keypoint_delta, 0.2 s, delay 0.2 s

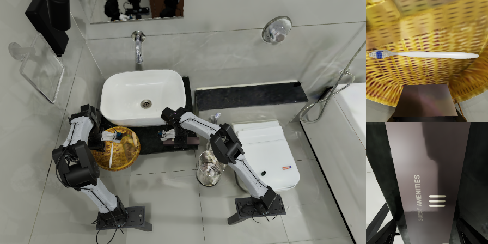R -31 970 464, 1 100 -1, 2 1 100, 78. L -430 900 412, -13 99 -3, 14 -1 -99, 46. Camera 986, -2 86 52, 100 2 0

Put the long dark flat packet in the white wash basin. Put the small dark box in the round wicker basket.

R504450497499501497501501506 L500533501499500505500499497
